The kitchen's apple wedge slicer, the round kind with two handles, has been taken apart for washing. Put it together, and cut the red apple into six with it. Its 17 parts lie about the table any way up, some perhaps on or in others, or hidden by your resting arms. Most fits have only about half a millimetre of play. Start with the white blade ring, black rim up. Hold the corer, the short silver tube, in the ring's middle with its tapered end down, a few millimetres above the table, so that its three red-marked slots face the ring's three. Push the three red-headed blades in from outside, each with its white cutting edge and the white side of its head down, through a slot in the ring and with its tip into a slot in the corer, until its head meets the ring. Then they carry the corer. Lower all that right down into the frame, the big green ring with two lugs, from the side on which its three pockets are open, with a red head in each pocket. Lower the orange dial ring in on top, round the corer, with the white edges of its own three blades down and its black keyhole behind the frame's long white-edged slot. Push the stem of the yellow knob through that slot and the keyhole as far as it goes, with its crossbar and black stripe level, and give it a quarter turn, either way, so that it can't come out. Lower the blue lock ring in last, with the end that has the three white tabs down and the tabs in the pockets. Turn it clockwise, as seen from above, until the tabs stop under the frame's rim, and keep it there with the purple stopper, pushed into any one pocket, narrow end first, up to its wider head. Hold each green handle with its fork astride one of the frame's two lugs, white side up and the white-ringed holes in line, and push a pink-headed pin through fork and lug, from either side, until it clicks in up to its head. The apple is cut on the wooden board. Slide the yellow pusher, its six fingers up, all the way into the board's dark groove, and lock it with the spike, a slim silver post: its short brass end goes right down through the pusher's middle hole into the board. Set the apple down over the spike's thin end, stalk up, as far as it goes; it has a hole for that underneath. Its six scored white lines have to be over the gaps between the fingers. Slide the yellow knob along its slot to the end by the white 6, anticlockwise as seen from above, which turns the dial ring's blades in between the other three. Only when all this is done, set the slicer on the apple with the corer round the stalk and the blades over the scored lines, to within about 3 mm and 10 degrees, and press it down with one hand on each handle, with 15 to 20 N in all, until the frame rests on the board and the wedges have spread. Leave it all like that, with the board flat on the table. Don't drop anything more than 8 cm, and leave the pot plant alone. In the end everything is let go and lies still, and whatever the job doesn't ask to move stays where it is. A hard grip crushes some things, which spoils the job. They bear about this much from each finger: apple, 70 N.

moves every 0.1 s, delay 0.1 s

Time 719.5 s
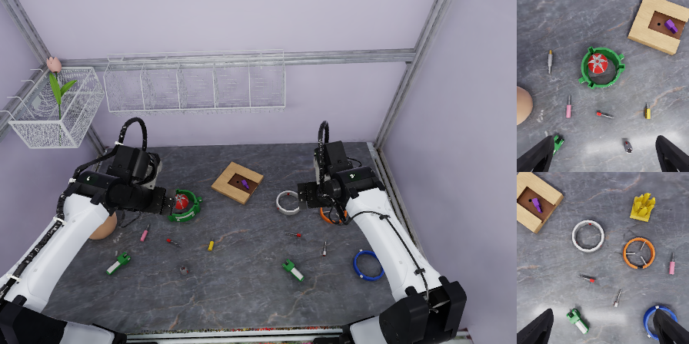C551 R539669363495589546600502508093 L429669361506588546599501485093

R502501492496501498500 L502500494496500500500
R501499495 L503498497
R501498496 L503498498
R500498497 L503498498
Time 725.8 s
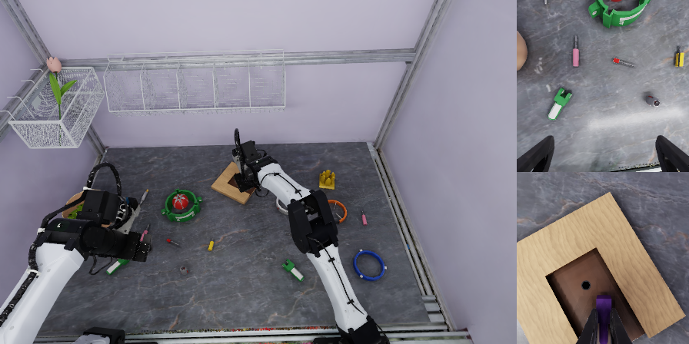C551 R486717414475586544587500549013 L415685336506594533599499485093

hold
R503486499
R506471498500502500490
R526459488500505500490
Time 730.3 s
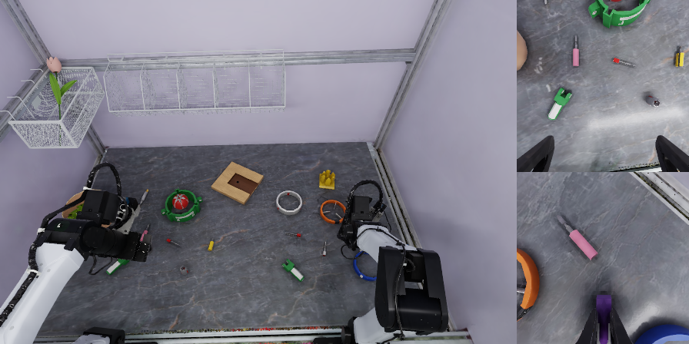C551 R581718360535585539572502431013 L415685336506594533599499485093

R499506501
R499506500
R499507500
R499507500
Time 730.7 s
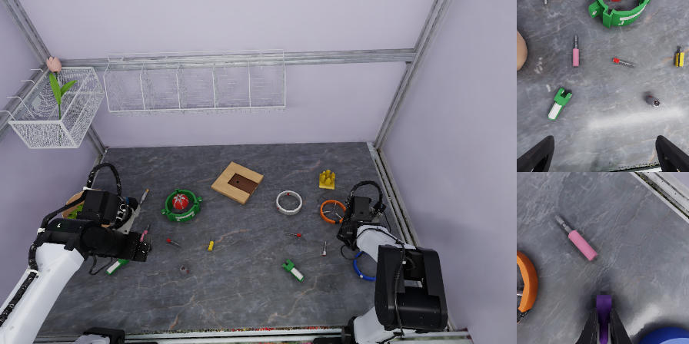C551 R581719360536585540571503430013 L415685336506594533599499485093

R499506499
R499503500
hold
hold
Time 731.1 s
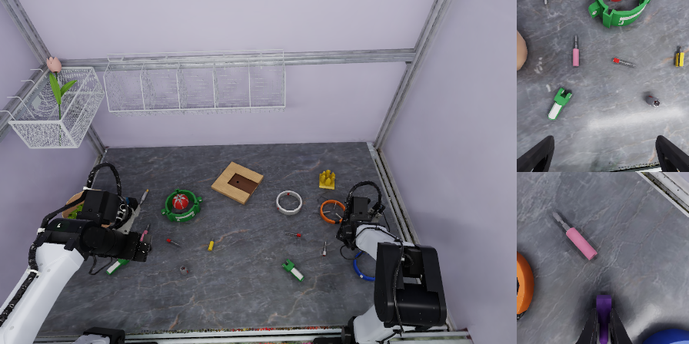C551 R581720360536585539571502430013 L415685336506594533599499485093

R499501500499499500516
R499501500499499500516
R499501500499499500513
hold
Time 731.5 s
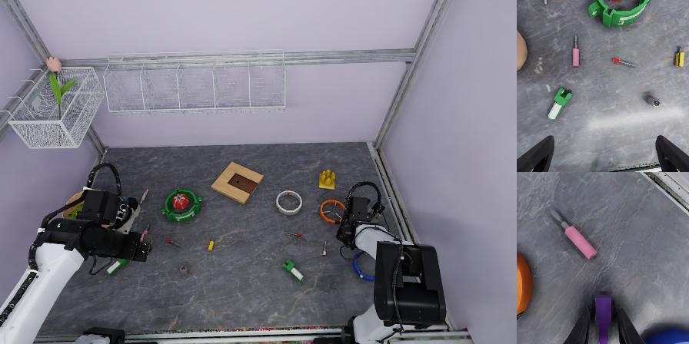C551 R581720360536585538572501430027 L415685336506594533599499485093

hold
R500498500
hold
hold
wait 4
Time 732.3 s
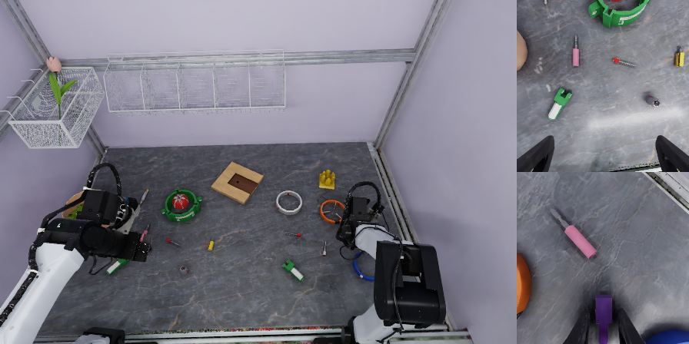C551 R581721360536585538572501430027 L415685336506594533599499485093

hold
hold
hold
hold
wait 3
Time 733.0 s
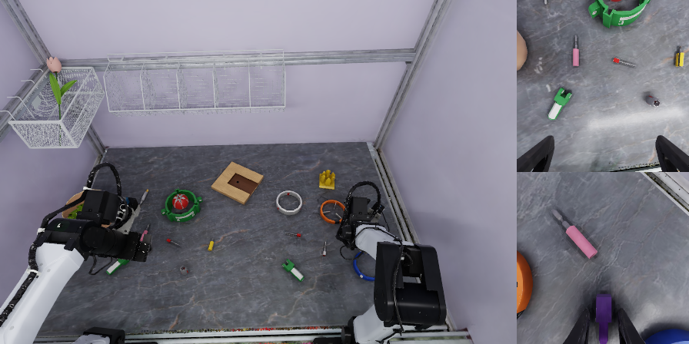C551 R581720360536585538572501431027 L415685336506594533599499485093

hold
R496494493498501500500 L500499500
R492487485496500501500 L500498500
R487479495498496501500 L500498500
R485476507501491502500 L501498500
R479481537502474504516 L501498501
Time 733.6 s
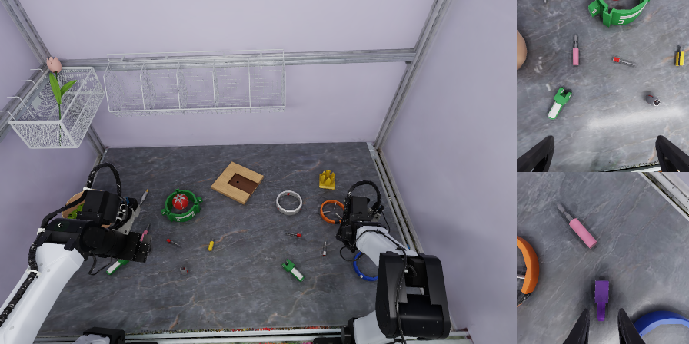C551 R579717357535586537573500432027 L415685336506594533599499485093

R473487558503459505516 L501497501
R472491574505449504521 L500497501
R473494580508446502513 L500497501
R476493581512446499517 L500497502
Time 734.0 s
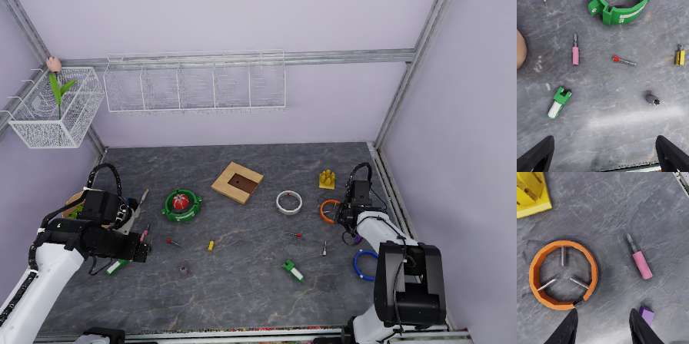C551 R572711374514586549592506462052 L415685335506594532599499485093

R477490582517446498511 L501497502
R480491577520450496507 L501498502
R484493571521454495500
R490497555517466496500
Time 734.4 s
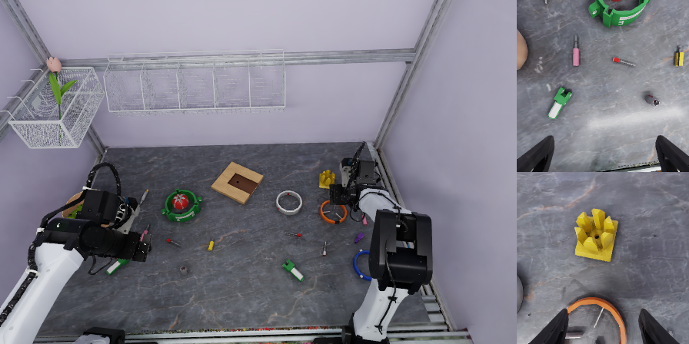C551 R567709397489579560599506510066 L415684336506594533599499485093

R495500543513477498500
R497501526508486499500
R498502515505492500500
R498503509503495501500
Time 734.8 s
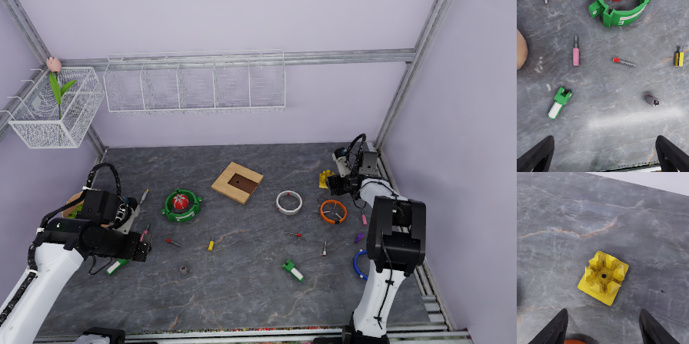C551 R566708409477573565595501533066 L415684336506594533599499486093

R499504507502497501500
R500504507502498502500
R500505507
R501505506
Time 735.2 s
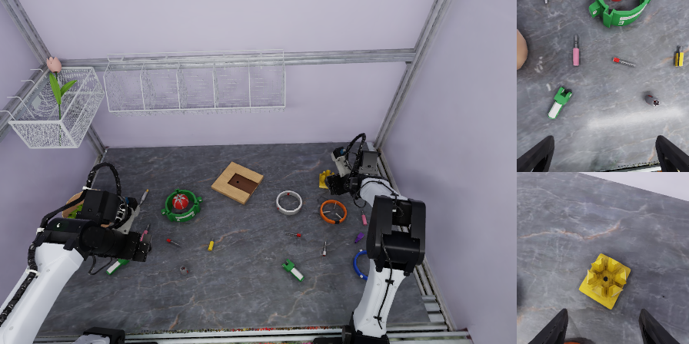C551 R565708410475572565594500535066 L415684336506594533599499486093

R501503504
R500500503
R500498502
hold
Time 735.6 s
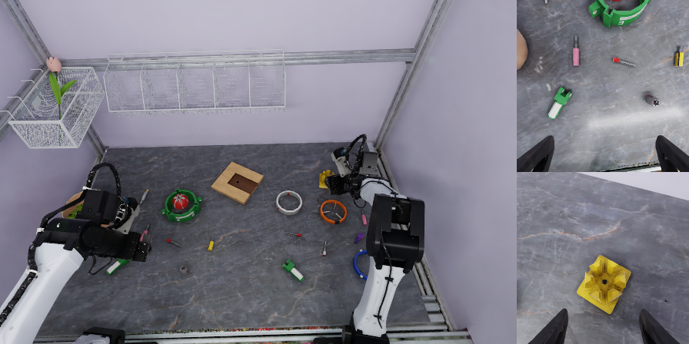C551 R566709411474571565593501536066 L415684336506594533599499486093

hold
hold
hold
R497507508
R493513517
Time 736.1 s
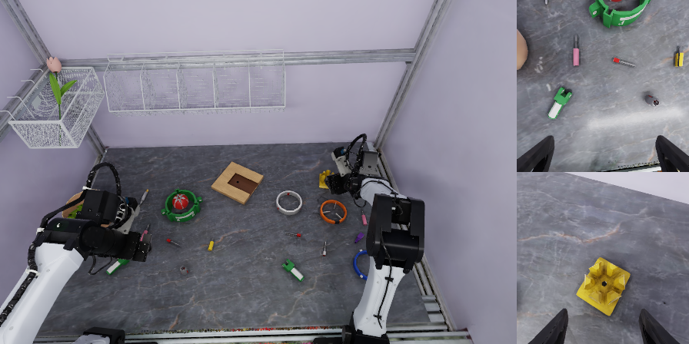C551 R566709411474571566593501536066 L415684336506594533599499486093

R491517520
R490518517
R489515513
R491512512
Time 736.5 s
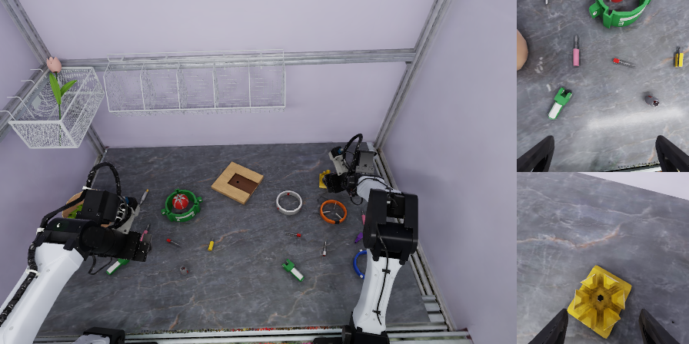C551 R565713416473571565593502536066 L415684336506594533599499486093

R494507509
R496503505
R497500502
R497500502
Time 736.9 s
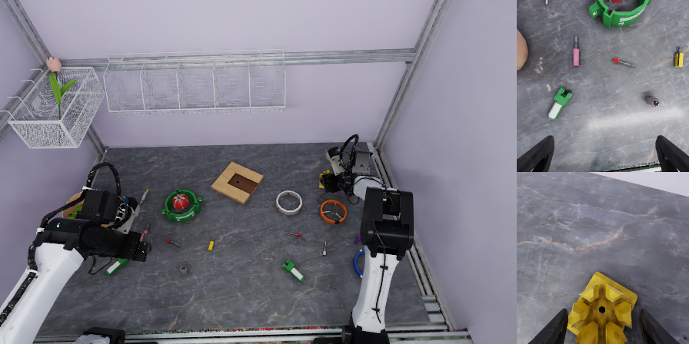C551 R564716418473571565593502537066 L415684336506594533599499486093

R497500502
R497500501
R497500501
hold
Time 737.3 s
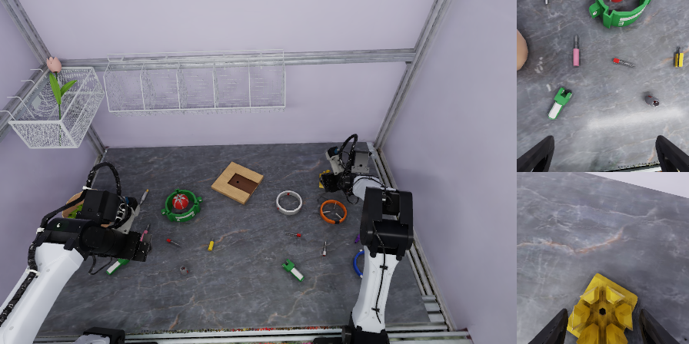C551 R563716419474571566593502536066 L415684336506594533599499486093

hold
hold
hold
hold
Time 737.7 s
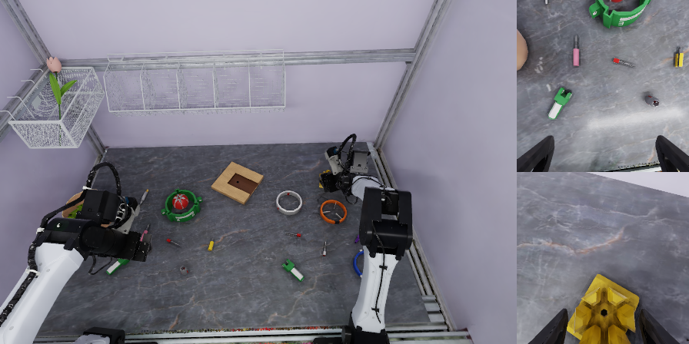C551 R563717419474571565594501535066 L415684336506594533599499486093

R500500500500499500460
R500500500500499500460
R500500500500499500460
R500500500500499500460
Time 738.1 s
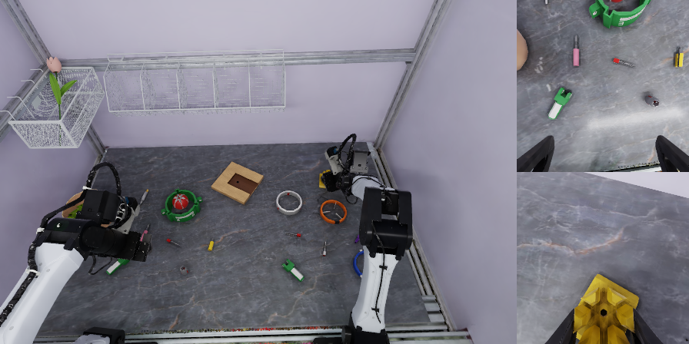C551 R563716419474571566594501535048 L415684336506594533599499486093

R500500500500499500460
R500500500500499500460
hold
hold
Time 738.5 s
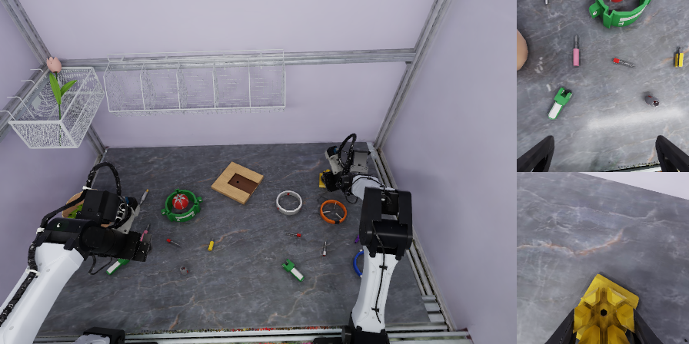C551 R563716419474571566594501535048 L415684336506594533599499486093

hold
hold
hold
R498490495497500501490 L505489507500501498493
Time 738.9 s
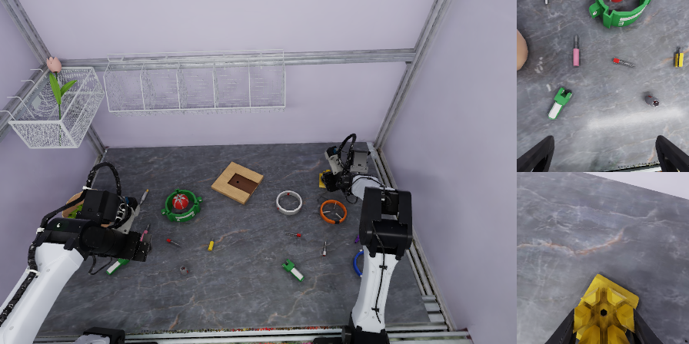C551 R563716419474571566593501536048 L415684336506594533599499486093

R497479491495500501490 L511479515501501495493
R490458487493503501490 L522465532503502490481
R482438485492505500490 L531460543504504486485
R471418486495507499490 L539463555504505482475
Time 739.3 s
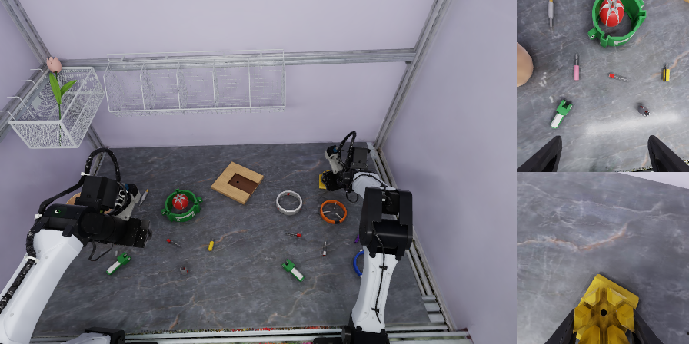C551 R562716418473574561593504536048 L416678342508593537599497485080

R462408488498509498490 L543469561505506481482
R454414489501512498490 L546480565506507479471
R452424490502514498490 L549485570508508479480
R445451484501516498490 L550495573510509478470
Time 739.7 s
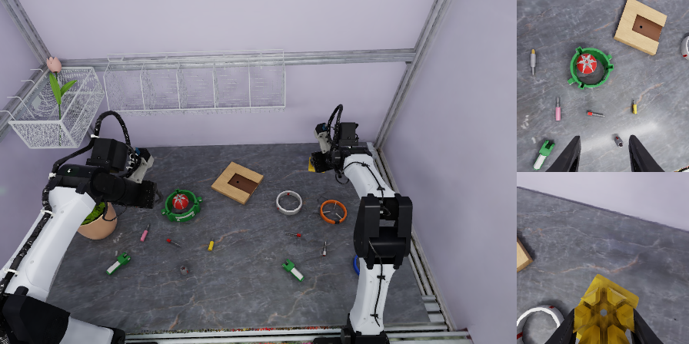C551 R547688417476575562594503533048 L429667366526587542596481480040

R442470479501518499490 L551501576512509478480
R441494478504517501490 L550513573512510479481
R443508483509516502490 L549520571512510479490
R453527487510514503490 L547528566512511480490
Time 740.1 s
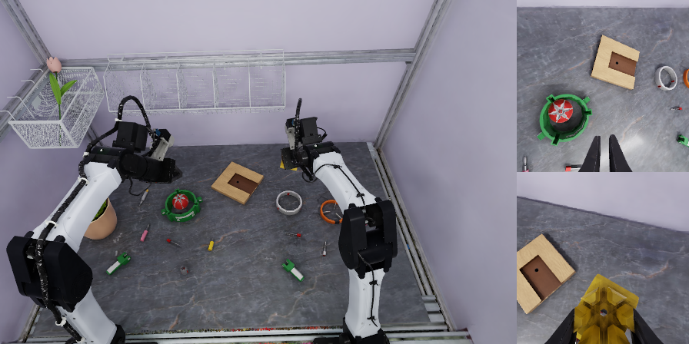C551 R522683412481575563596502527048 L442672389544577546589466471007

R459534493512513504490 L545534562512511481500
R470539497512512504490 L542541555511511483500
R476545499511510503490 L540545550511511484500
R486545498506508501490 L534549541509510486500
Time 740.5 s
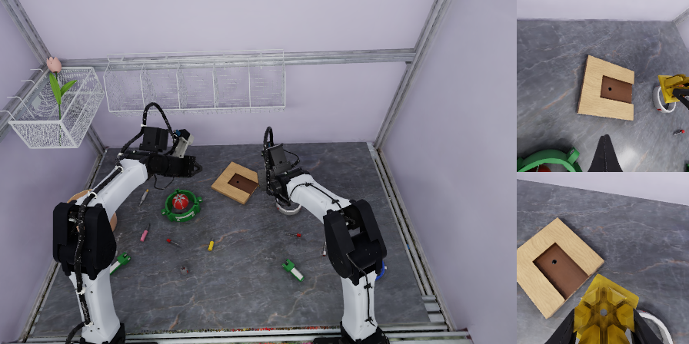C551 R506699404483573566597502522048 L453690407558567545581455463000

R493541495502506499490 L530551533507509487500
R499519498503506500490 L522541522505507490500
R502503502505505500490 L517532514503505493500
R503496504505505500490 L513512508503504495500
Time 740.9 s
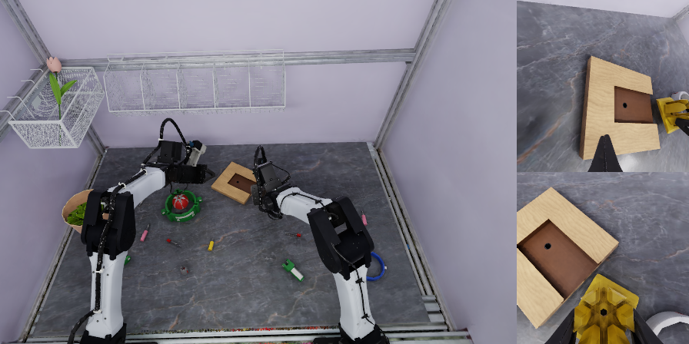C551 R502712402485574565598502521048 L459710416566562542575448459000

R504497503504505500490 L511498506504503496500
R505498501503504500490 L509493503504503496500
R504499501503504499490 L507495501502503497500
R504499500503503499490 L506497499501503497500
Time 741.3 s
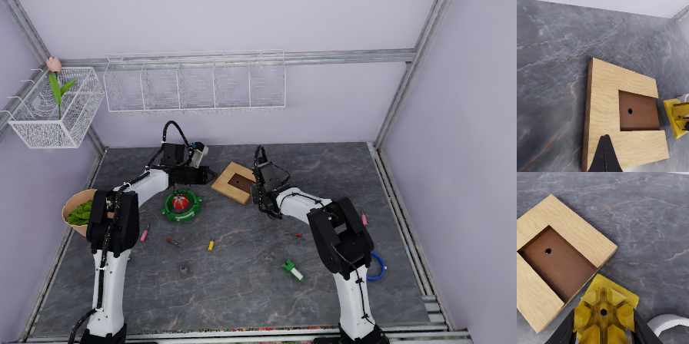C551 R502711403486573567598502519048 L460712418567560543574448457000

R503498500502503499490 L506498499501503497500
R501498500 L505500498501503498500
R500496500 L504501498
R500497500 L503503499
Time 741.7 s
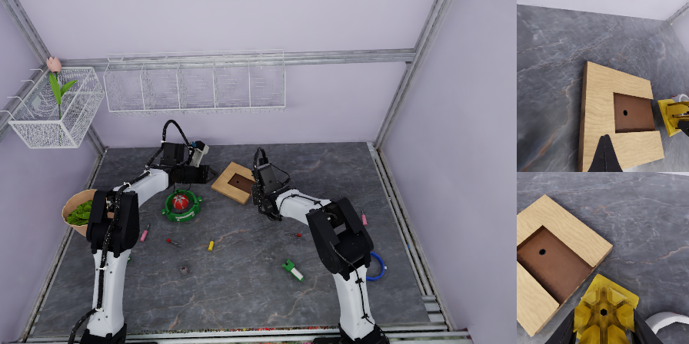C551 R503712403488572568599500516048 L461711418569558543572447455000

R500497500 L501504499
R500498500 L500504499
R500498500 L499503500
R500498500
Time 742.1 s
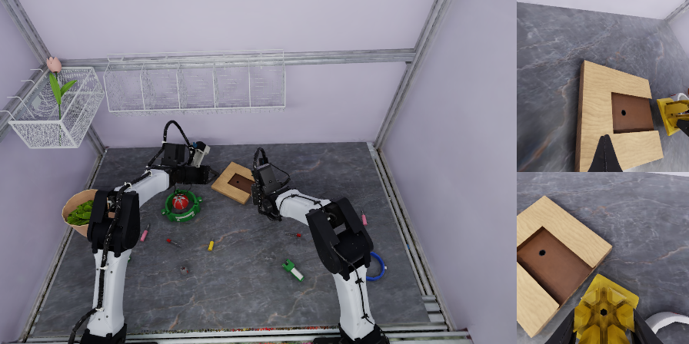C551 R503712403489572569599500516048 L462711418570558542571446455000

R500498500
R500498500
R500498500
R500498500
R500498500
R500498500
R500498500
hold
R500498500
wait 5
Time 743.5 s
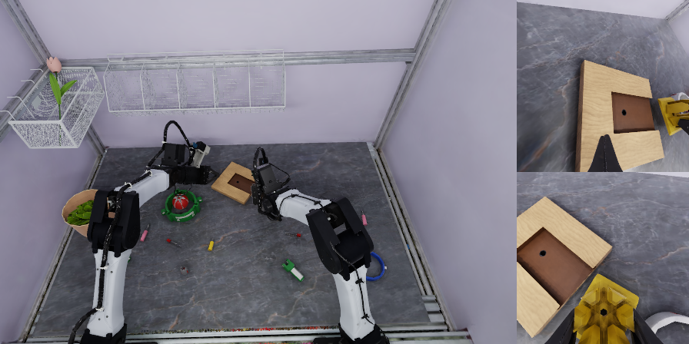C551 R503712403489572569599500516048 L462711418570558542571447454000

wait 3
L500504501
L500508503501499500500
L499513503
L499515502
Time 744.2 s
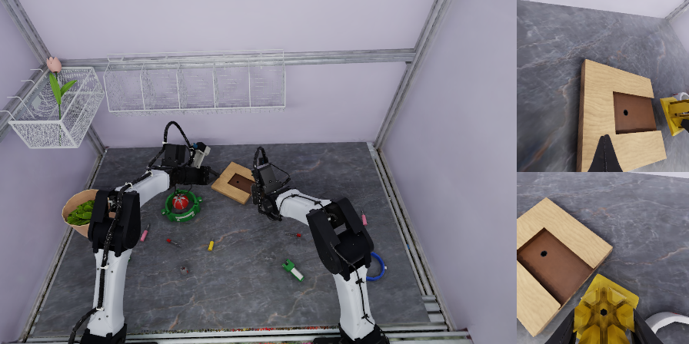C551 R503711403488572569599501516048 L462712418570558542571447454000

L499515500
L499514499
L499512498499499500500
L499511498
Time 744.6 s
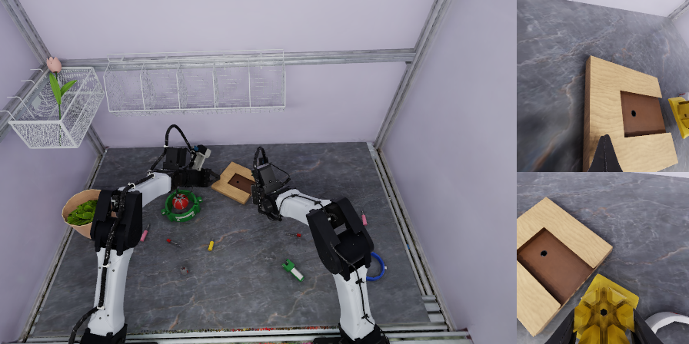C551 R503711403488572569599501516048 L462716419570557543571447454000

L499509498
L499508498
L498508497
L498508496497499500500
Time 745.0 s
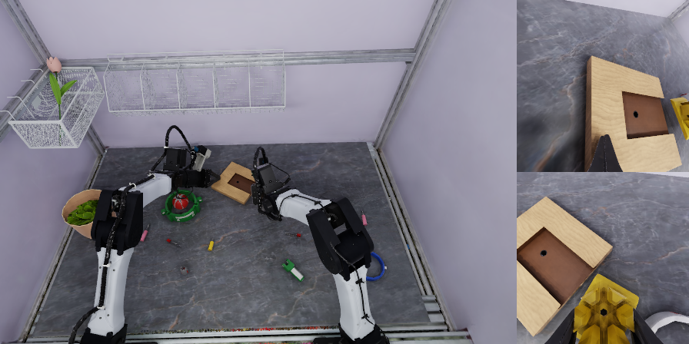C551 R503711403488572569599501516048 L462717419570556543571448453000

L499508496497499500500
L498508496497499501500
L498508496497499501500
L498507496497499501500
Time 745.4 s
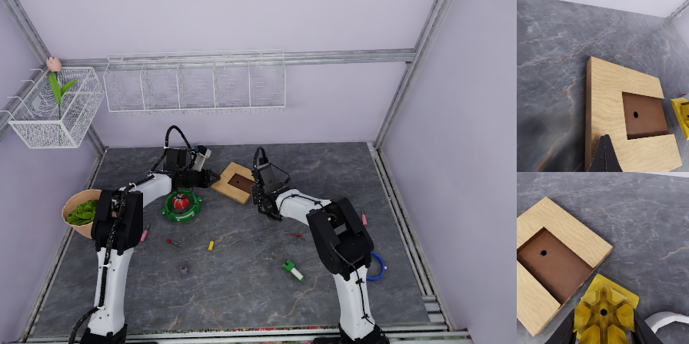C551 R503711403488572569599501516048 L462717419570556543571448453000

L498507496496499501500
L498507496496499501500
L498508496496499501500
L498509496497499501500
L498509496497499501500
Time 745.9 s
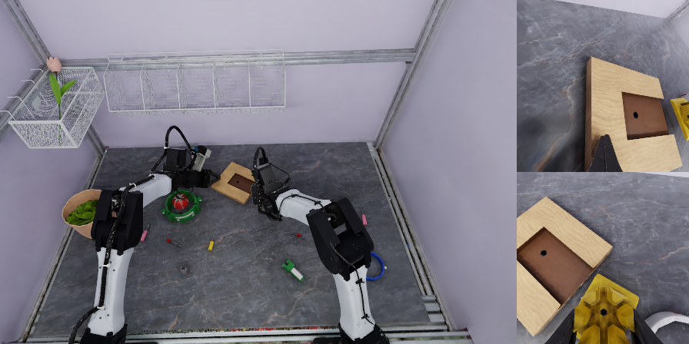C551 R503711403488572569599501516048 L462717419571556544571448453000

L498509496497499501500
L499509496497500501500
L499509496497500501500
L499509496497500501500
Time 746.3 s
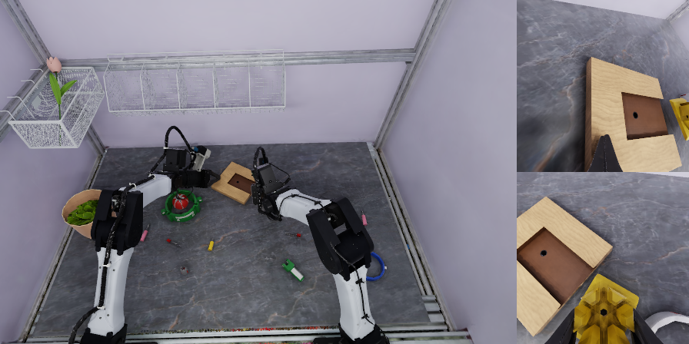C551 R503711403488572569599501516048 L462717419571555544570447453000

L499509496497500501500
L499509496497499502500
L498509496497499502500
R499503501 L498509496497499502500
R498505502 L499509496497500501500
R497508503500499501490 L499509495497500501500
R497508503 L499509496497500501500
R497508503 L499509496497500501500
R497508503 L499509496496499502500
R498508503 L499509496497499502500
R499509502 L499509496497499502500
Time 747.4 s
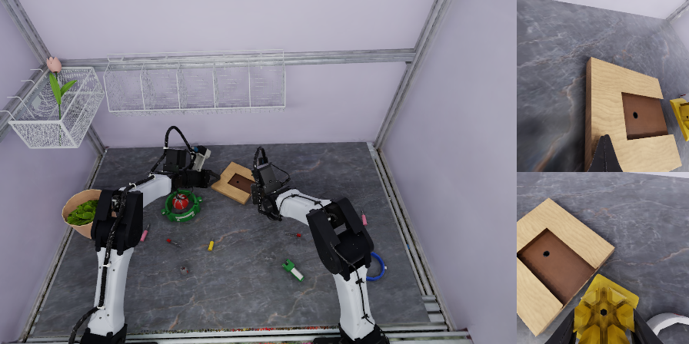C551 R502711403487571569599502517048 L462717419571555544570447453000

R499509501 L499509496497500501500
R500509500 L499509496497500501500
R500505500 L499509495497500501500
L499509496497500502500
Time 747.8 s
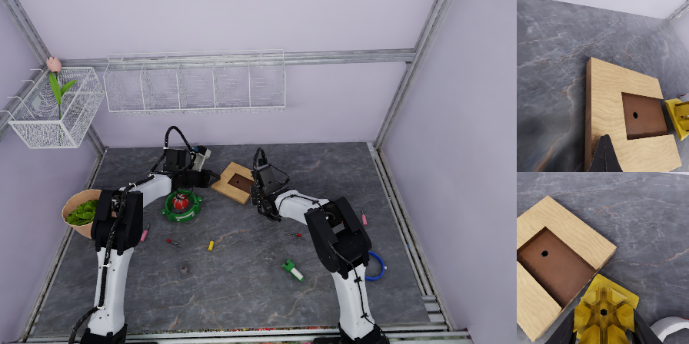C551 R502713403487571569599502517048 L462717419571555544570447453000

L499509496497500502500
L499509496496499502500
R499500502501501498490 L499509496496500501500
R498501503501502498490 L499509496496500501500
R496500505501502498490 L499509496497500501500
R493497507 L499509496497499502500
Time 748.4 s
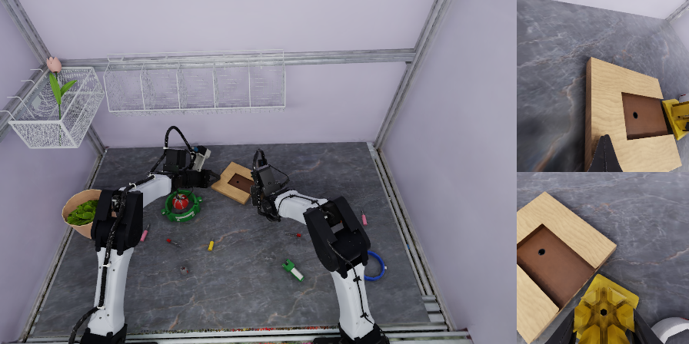C551 R502715403488572568599501517048 L462717419571555544570447453000

R494495507 L499509496497499502500
R498497506 L499509496497500502500
R500500505 L499509496496500501500
R502501504 L499509495496500501500
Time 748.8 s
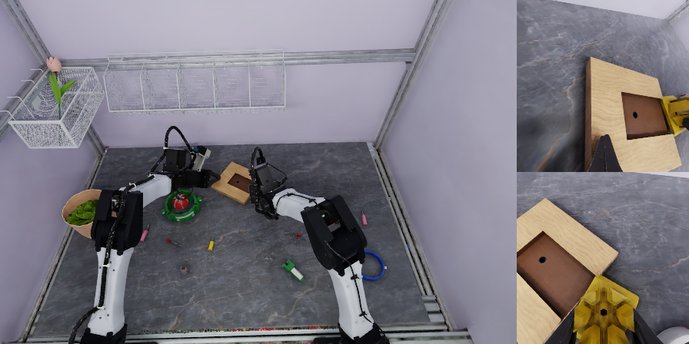C551 R501714406488571570599500516048 L462717419571555544570447453000

R502501503500504499490 L499509496496500502500
R502501502499507499490 L499509496497500502500
R502502501499510499490 L499507497497500501500
R503502500499513499490 L499507497
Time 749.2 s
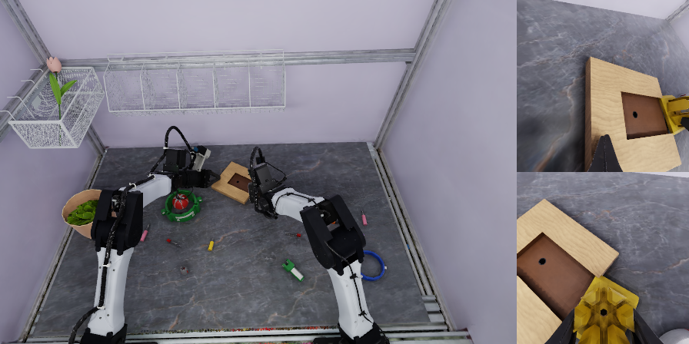C551 R500714406489571570599500515048 L462717419571555544570447453000

R503502499500513499490 L499507497
R503502499499513499490 L499507497
R502502499499512499490 L499507497
R501502499499512499490 L499507497
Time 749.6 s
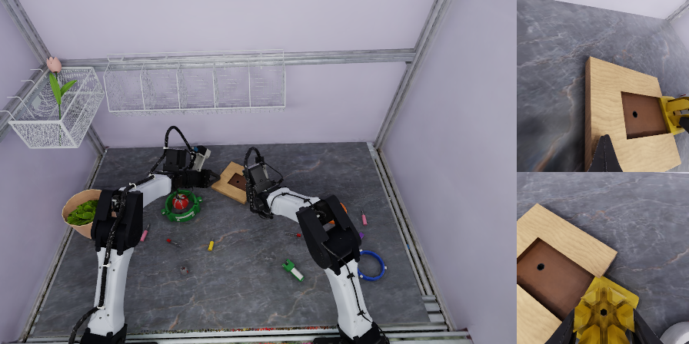C551 R499714406495571570600501506048 L462717419571555544570447453000

R499501499499509498490 L499507497
R496501500499506498490 L500507497
R493500502500503499490 L500507497
R492499502 L499507497
